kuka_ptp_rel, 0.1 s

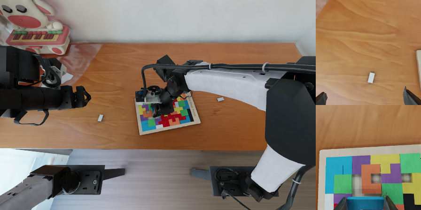R joints 40 117 79 -40 -29 -55, 265 20 42, -18 50 -85, 98 17 -10, 44. L joints -4 63 52 -52 2 -10, 260 289 154, 45 -5 -89, 8 -99 10, 91. Camera 53 -1 558, 42 1 -91, 1 -100 0

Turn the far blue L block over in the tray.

R: PTP_REL {A1 -0.04, A2 0.09, A3 0.04, A4 0.04, A5 -0.06, A6 -0.06}
R: GRIP(37.5)
L: PTP_REL {A1 0.06, A2 -0.19, A3 -0.14, A4 0.12, A5 -0.02, A6 0.16}
L: GRIP(91.8)
